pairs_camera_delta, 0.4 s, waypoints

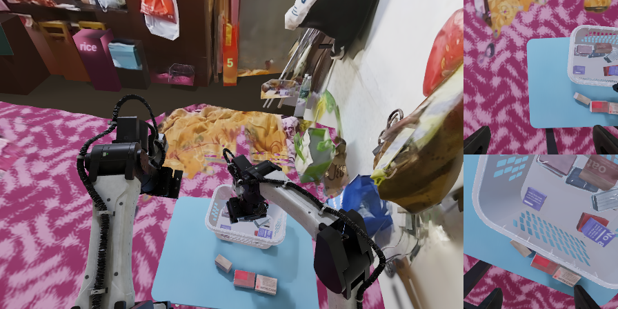R 32 206 793, -19 65 74, 94 -8 32, 64. L -187 80 641, 3 29 96, 99 11 -7, 94. Camera 934, 3 -68 -73

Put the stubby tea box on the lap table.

R: position x=-51 y=+42 z=+137 rotation rx=-6.8 ry=+18.6 rz=+22.5 grip=+2 | L: position x=+0 y=+0 z=+0 grip=+1
